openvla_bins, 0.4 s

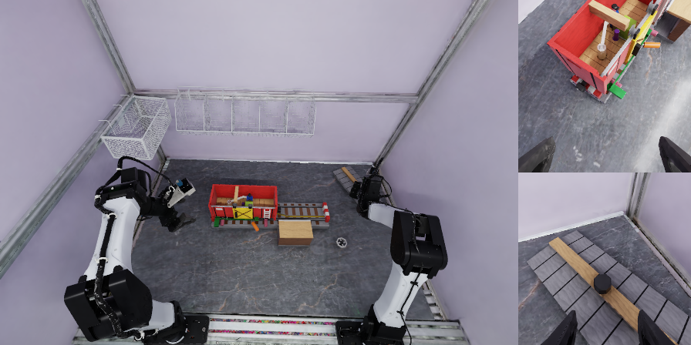R 465 66 969, 35 -26 90, 91 33 -26, 52. L -245 126 728, 53 22 82, 55 64 -53, 89. Camera 859, 1 -64 -77

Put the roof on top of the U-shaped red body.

127 128 128 128 128 128 146 128 128 128 128 128 128 251
